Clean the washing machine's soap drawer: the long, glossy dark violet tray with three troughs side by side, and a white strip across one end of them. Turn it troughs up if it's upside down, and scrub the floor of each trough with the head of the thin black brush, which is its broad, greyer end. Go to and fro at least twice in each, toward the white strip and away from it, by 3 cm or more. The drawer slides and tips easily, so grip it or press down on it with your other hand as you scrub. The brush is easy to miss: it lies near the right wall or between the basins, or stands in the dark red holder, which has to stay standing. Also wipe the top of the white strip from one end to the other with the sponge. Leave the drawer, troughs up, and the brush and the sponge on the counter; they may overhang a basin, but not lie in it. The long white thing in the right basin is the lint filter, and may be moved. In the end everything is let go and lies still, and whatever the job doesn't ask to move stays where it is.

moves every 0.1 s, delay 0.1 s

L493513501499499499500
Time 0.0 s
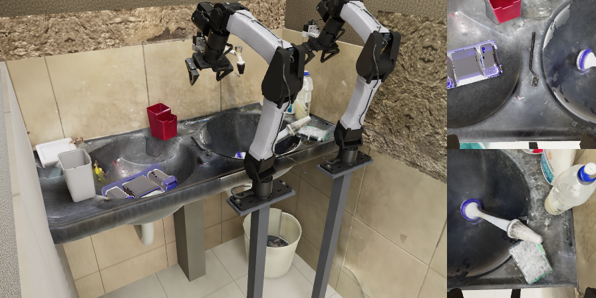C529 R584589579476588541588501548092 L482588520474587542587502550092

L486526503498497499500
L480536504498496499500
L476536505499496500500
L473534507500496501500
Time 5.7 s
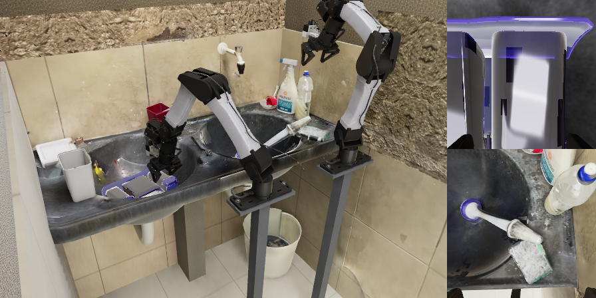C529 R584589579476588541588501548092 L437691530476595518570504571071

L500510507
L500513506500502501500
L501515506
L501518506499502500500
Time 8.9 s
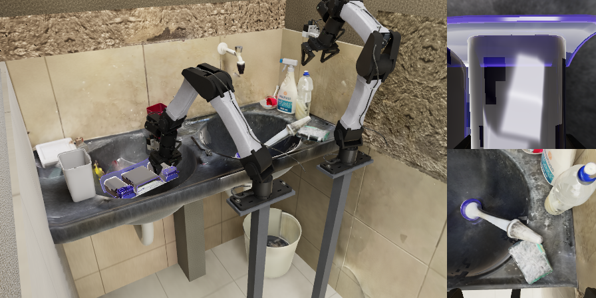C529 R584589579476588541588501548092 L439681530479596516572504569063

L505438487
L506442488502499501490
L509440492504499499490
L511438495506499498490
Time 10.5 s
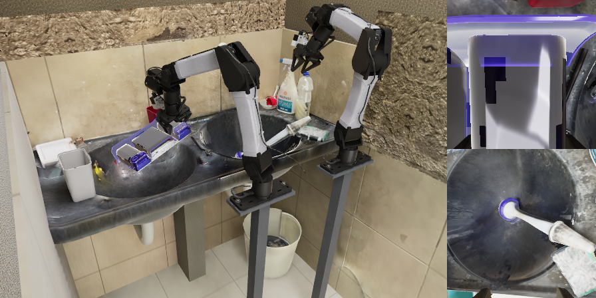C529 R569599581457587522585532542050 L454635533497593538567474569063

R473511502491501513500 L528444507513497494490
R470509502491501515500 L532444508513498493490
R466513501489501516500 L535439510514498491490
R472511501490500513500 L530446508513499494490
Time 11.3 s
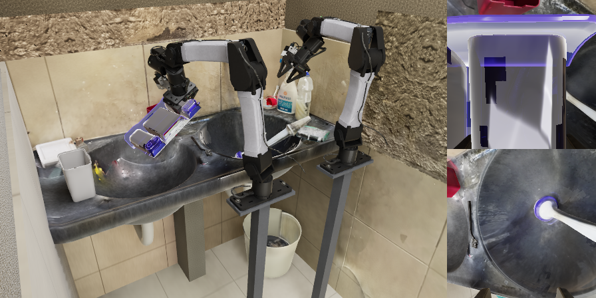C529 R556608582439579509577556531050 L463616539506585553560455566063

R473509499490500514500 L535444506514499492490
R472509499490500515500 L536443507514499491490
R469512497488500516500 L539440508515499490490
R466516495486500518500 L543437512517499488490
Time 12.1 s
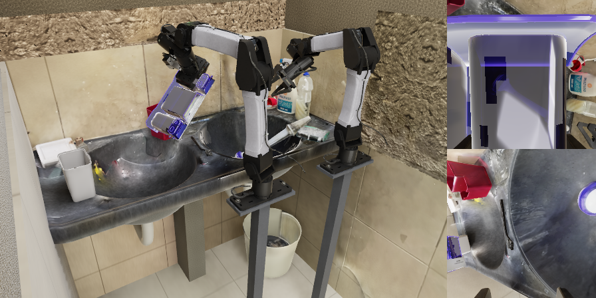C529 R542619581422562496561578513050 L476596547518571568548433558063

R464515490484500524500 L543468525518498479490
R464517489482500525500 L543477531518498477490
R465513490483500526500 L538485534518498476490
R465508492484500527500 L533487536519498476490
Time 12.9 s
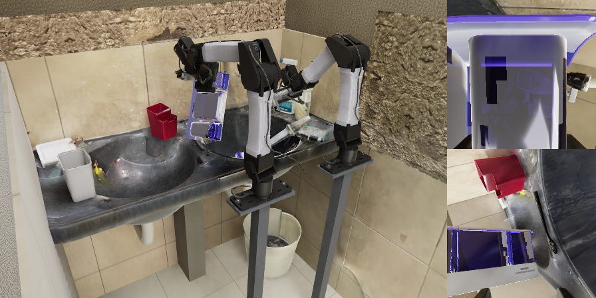C529 R526633575405528487530594482050 L491603565535549580512413548063

R484497493494498514500 L521473515515502489490
R487492494496498513500 L518469512515502492490
R488489496499498513500 L516469511515502493490
R489494494498498512500 L518476509513502492490
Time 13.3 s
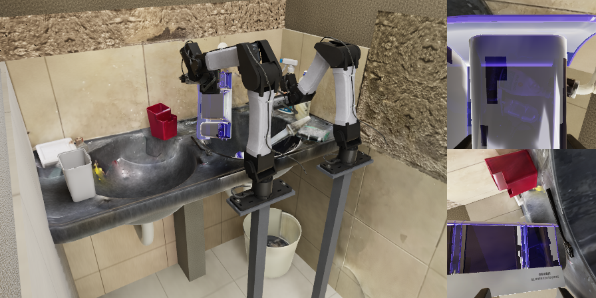C529 R522635575402516486520595475050 L493604570537540584501410543063

R491499492497498509500 L518477507512503492490
R493497492497498508500 L516476506511503494490
R494495493498498508500 L515476506511503495490
R494497492498498507500 L515478505510504495490
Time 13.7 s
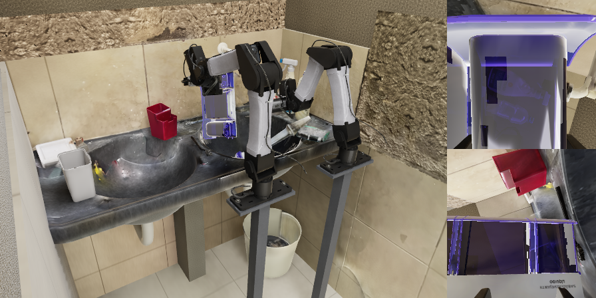C529 R519636574401510486513595470050 L495604573538534586495408539063

R495500492498498506500 L516482505509504495490
R496500492499498505500 L514483503508504495490
R497499494500499504500 L513484501508504496490
R499498494500499503500 L511485499507504497490
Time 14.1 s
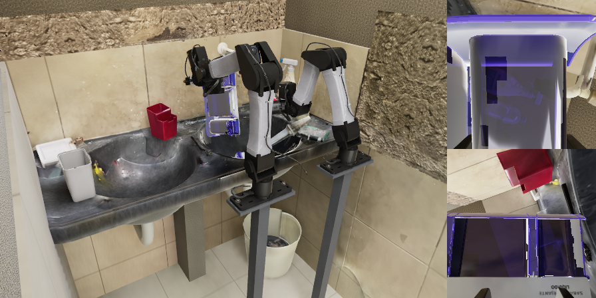C529 R518637573401505485510594468050 L497604575539530587491407536063

R499499495 L511485499506504498490
R500500495 L511485498505505499490
R500502495 L511486498505505499490
R500502496 L510488497505504499490
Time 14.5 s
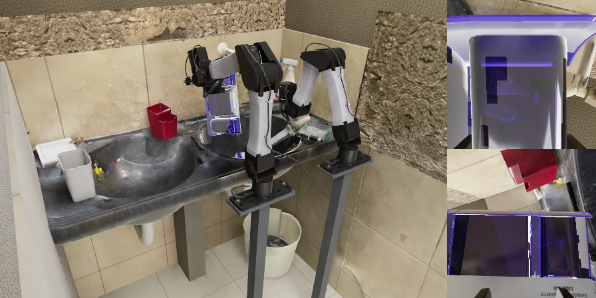C529 R518636572401504485508595468050 L498603575540528587491407534063

R499502497 L507489497504503500490
R500500499 L504491497503501501490
L502491498
L501492498
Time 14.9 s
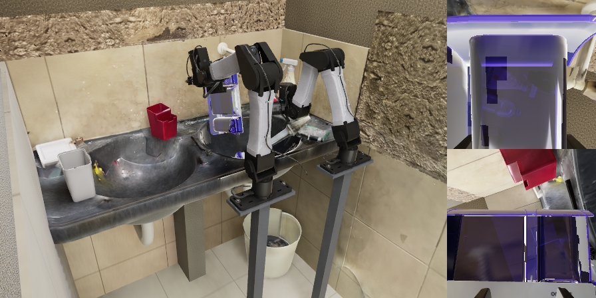C529 R518636572401503485508595468050 L499602575543525587490406532063

L501493498
L500495498
hold
hold
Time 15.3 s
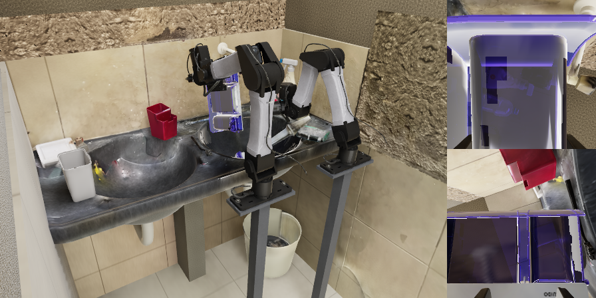C529 R518636572401503485508595468050 L499599575542524587492405530063

L499502500
L499502500
L499502500
L499502500
L499502500
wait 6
R485501499500498501490
R470501497500497501490
R459501497500496502495
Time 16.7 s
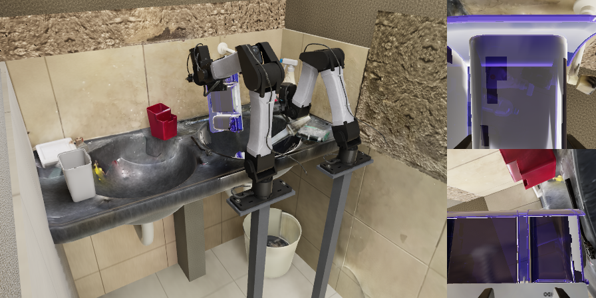C529 R516637570402503482509594468041 L499600575542524587491405531063

R458499500500498502500
R469499505
R475499508500503501500
R478500507500504500500
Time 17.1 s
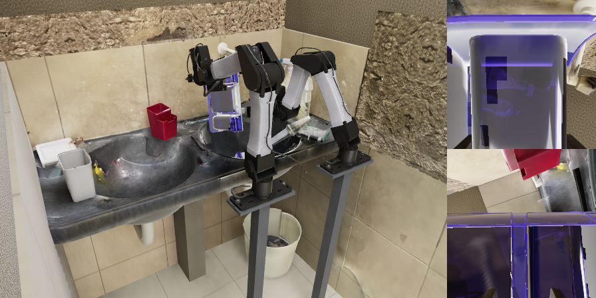C529 R505637567403502476509595470041 L499600575542525587491405531063

R478500506499504500500
R481502505499504499500
R484503506499503499500
R485503506499503499500
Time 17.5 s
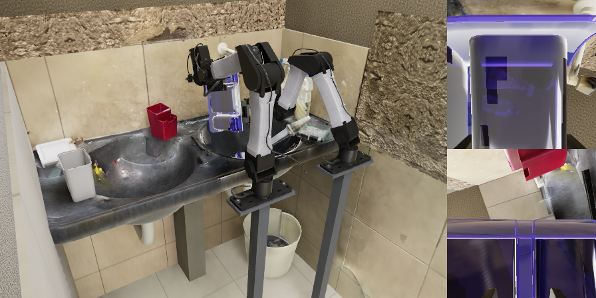C529 R501636566403501476509595470041 L499600575542525587492405531063

R485502505
R485502503499502500500
R485501503
R488502505
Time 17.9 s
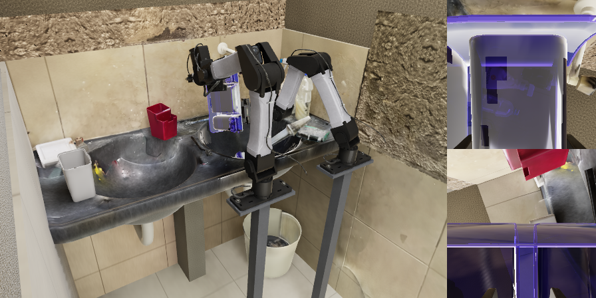C529 R499636565403501474509595471041 L499600575542525587492405531063

R490501507
R492501507
R492501508
R492501507
R492501507
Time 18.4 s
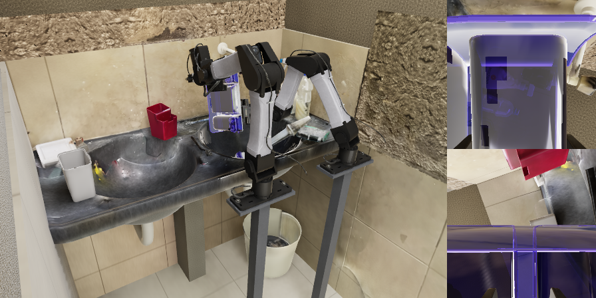C529 R498636566403501475509595470041 L499600575542525587492405531063

R494501506
R497501504
R499501502
hold
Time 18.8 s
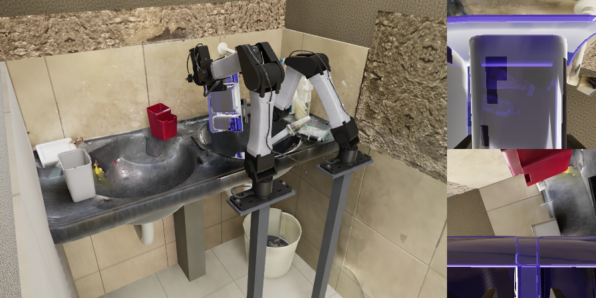C529 R496637567403501477508595470041 L499600575542525587492405531063

hold
hold
hold
R500500500501499500460
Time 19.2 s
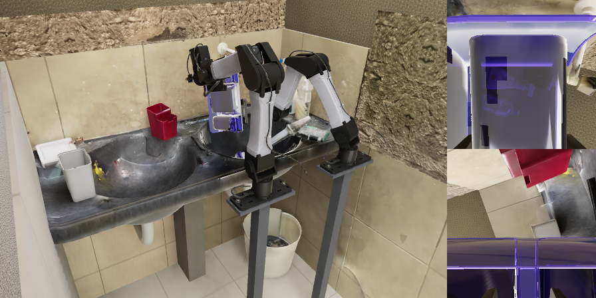C529 R496637567403501478508595469041 L499600575542525587492405531063

R500500500501499500460
R500497499501499501482
R500497499501499501482
R500497499501499501482
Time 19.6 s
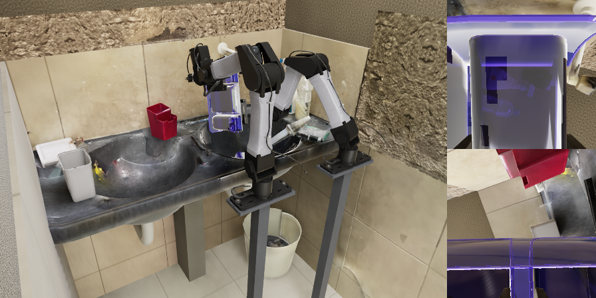C529 R496637567403502477509595469018 L499600575542525587492405531063

R500497499 L500500500499500499514
R500497500 L500501500499500499510
R500497500 L500501500499501499509
R500496500 L500501500
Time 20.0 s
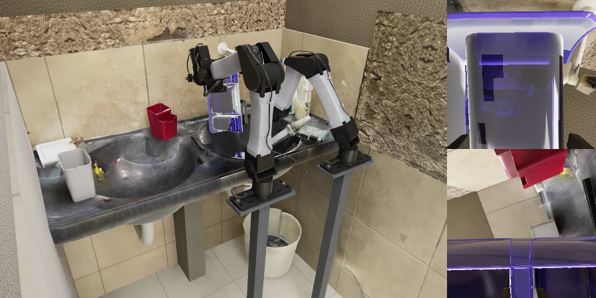C529 R496638567403502477510594468018 L499600575542525587492405530073

R500496500
R500496500
R500496500 L494496488
R500496500 L488492475
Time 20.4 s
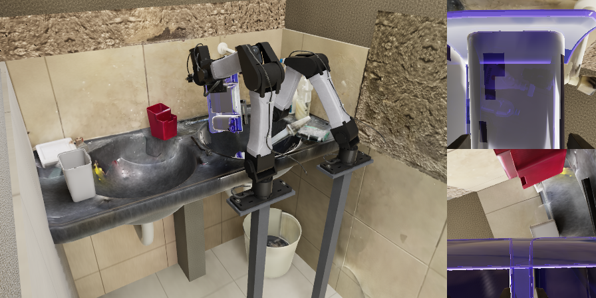C529 R496638567403502477510594468018 L500600574543525587492405531073

R500496500 L487492472
R500496500 L485489466
R500496500 L487488463501502503500
R500497500 L492491470501503503500
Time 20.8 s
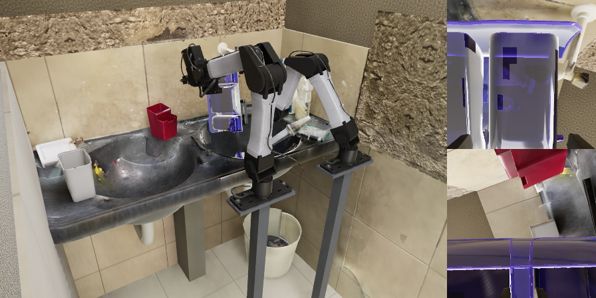C529 R496638567403502477509594469018 L494598565542526587490406533073

R500497500 L494499474500504510500
R500497500 L498509476499507516500
R500498500 L496518474498508521500
L494523473497508524500
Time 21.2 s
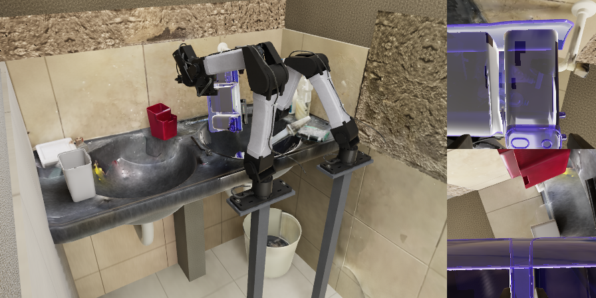C529 R496637567403502477509595469018 L491599558541531586503406533073

R506500500502503493490 L495530474496508526500
R512500500504507486490 L494534475494508527500
R517500500505510479490 L492536475494507528500
R521500500507512476490 L490535475493507529500
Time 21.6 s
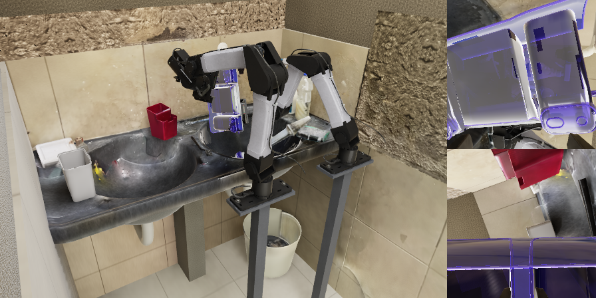C529 R497636567402509480515595472018 L490605551539543581529410534073

R523508501507513473490 L489536475493507529500
R526522499505514469490 L491537473493507529500
R528530496503514466490 L493539471493507528500
R529530494502513466490 L494539471493507528500
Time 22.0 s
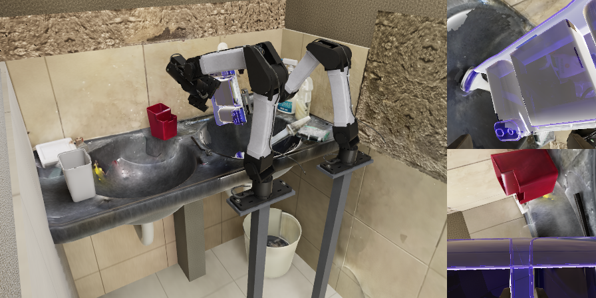C529 R501632569404529494530593478018 L487614545530556577554424534073

R530525494503513467490 L494539473493507529500
R530518496505513468490 L493541474494506529500
R529511498507513469490 L492542476495506531500
R529505500508512470490 L490542478496506532500
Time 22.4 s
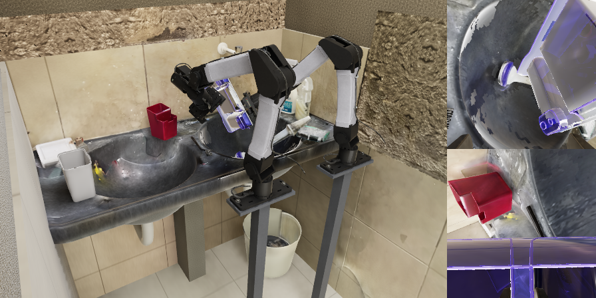C529 R507637567417555506552582475018 L488626537521567571573441534073

R531504500508512471490 L490542481496506533500
R533504500508513470490 L490542483496507533500
R535505499507513470490 L490542484496507533500
R536503499507513470490 L491542485497507533500
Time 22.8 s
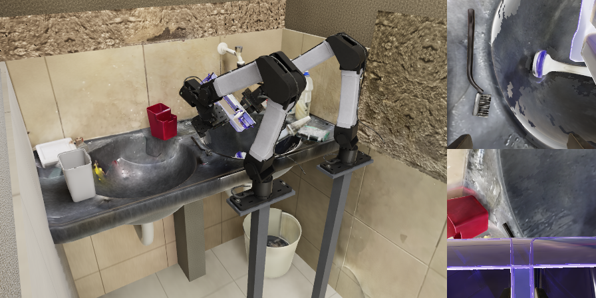C529 R512638567433572518568569474018 L488640529506574567588464531073

R532501500506510477490 L491528492498505526500
R533501501506511477490 L490527493499505526500
R534501500505511477490 L489525494499505527500
R529499499505510480490 L492524492499504523500
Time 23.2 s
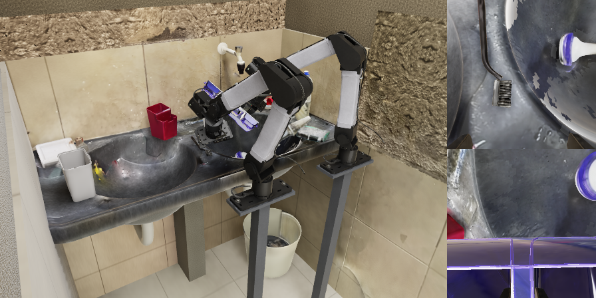C529 R517638567450582527578556473018 L489650525494576564595485526073

R531499499505511478490 L492513496499502517500
R535503500505513474490 L488501502501501512500
R538505500506515470490 L490498503502500509500
R541509500506516467490 L494500501501500506500
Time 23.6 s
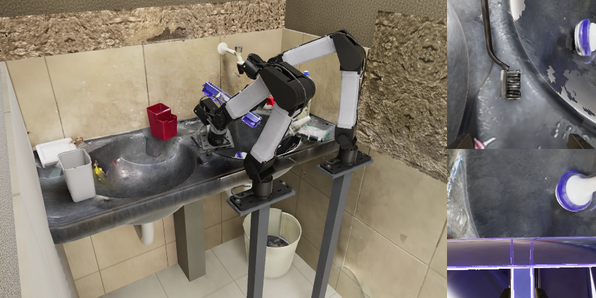C529 R519635567464586536583547470018 L488653524488576564597495523073

R545512499505516467490 L496501500500499505500
R547511499505515468490 L497502499500499504500
R546508499505513471490 L498503499
R540505499505510476490 L499502499
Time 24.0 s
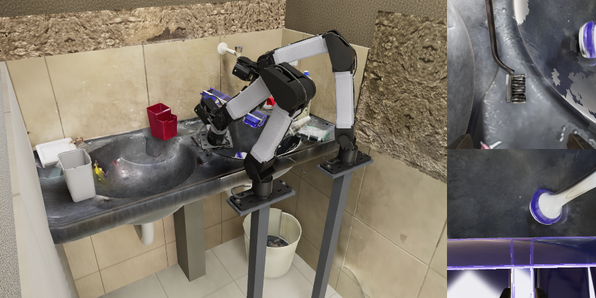C529 R523637567486590542587531462018 L487653524485575564597499524073

R538503499505509477490
R537502500505509477490
R537501500505509476490
R537502499505508476490
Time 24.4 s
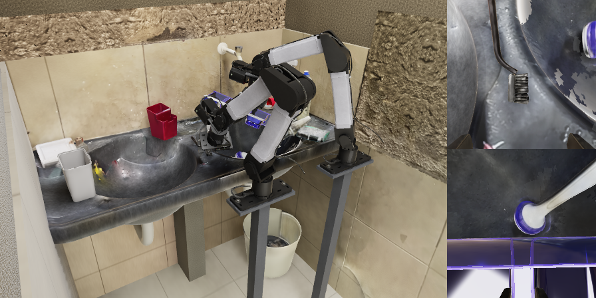C529 R526637567497589545587524457018 L487653524484575564597500524073

R536501498504506478490
R534500498503505481490
R532499499503503483490
R529498499503503485490
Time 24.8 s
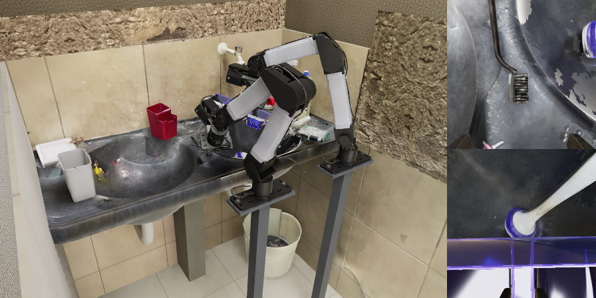C529 R528638567504589545587519454018 L487653524484575564597500524073

R528499500503502485490
R527499499503502485490
R525499499502501486490
R522499498501501489490
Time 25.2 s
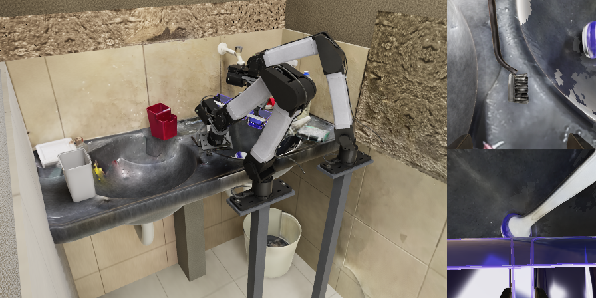C529 R530638567510588547587516453018 L487653524484575564597500524073

R518499498500500491490
R513499498500500493490
R509500498499500496490
R506501498
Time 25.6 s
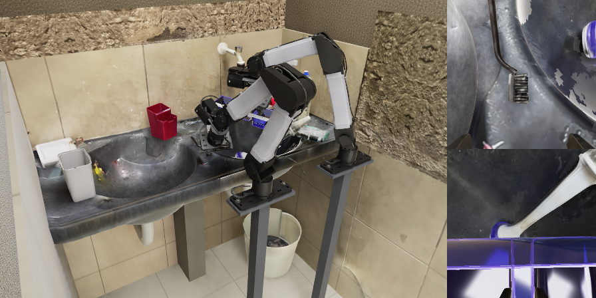C529 R534637567516586548588510453018 L487653524484575564597500524073

R502501498
hold
hold
hold
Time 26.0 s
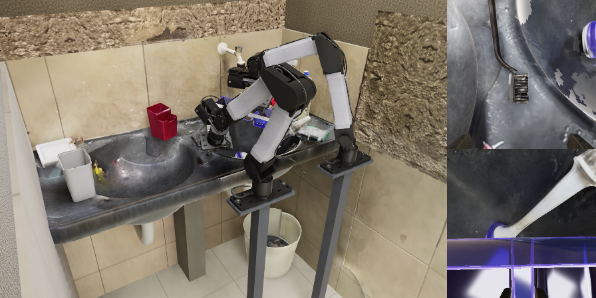C529 R535637567517586548588509453018 L487653524484575564597500524073

L500502502500500499468
L499504505500500499468
L498505506500500500483
L497506507
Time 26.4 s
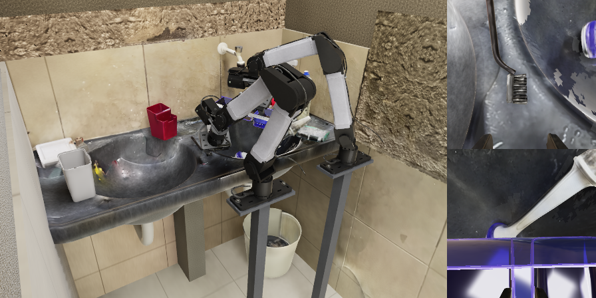C529 R535637567517586548588509453018 L487654525485575564597500523041

L495507508
L494507507
L493507507
L493506508
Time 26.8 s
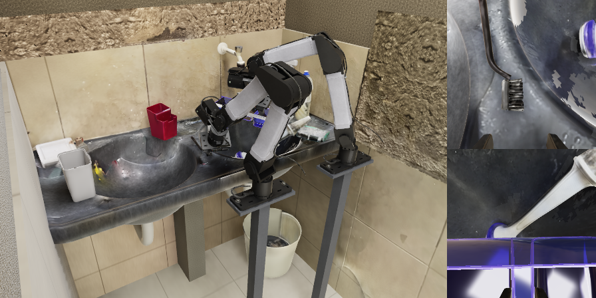C529 R535637567517586548588509453018 L487655527486575565598500521041

L493506508500497499500
L492506508500497499500
L491505509500497500500
L491503509501497500500
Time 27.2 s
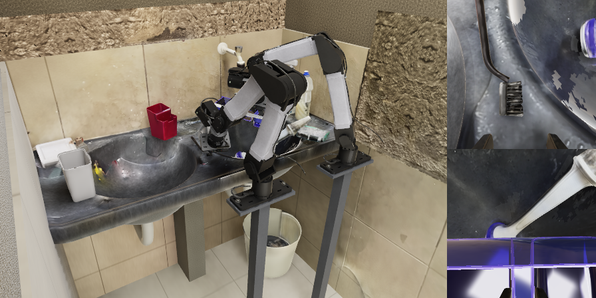C529 R535637567517586548588509453018 L487658528487576564598499521041

L490502511501497501500
L489502511501496501500
L490502511501497501500
L489501512501497501500
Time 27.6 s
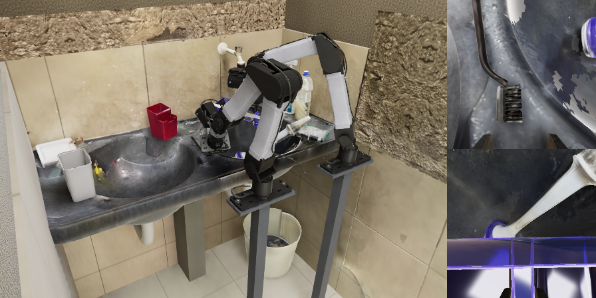C529 R535638567517587547588509453018 L487660529487576563598499521041

L488501513502496501500
L488500513502496501500
L487500513502496502500
L487500513502497502500
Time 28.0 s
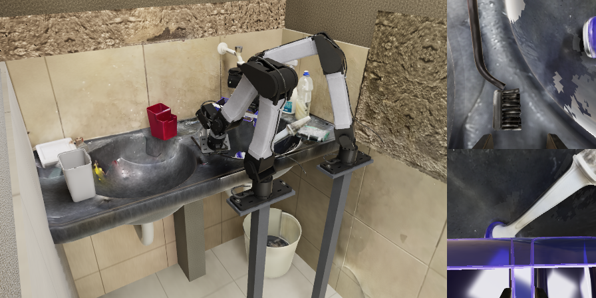C529 R535638567517587547588509453018 L487662531487577563598499521041

L488500512502497501500
L488501511502497501500
L488501511502497502500
L488501511502497502500
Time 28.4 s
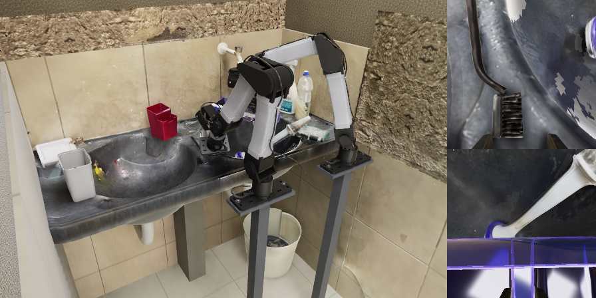C529 R535638567517587547588509453018 L487663532487577563598499521041

L489503510502497501500
L490504509502497501500
L490504509502497501500
L491505508502497501500
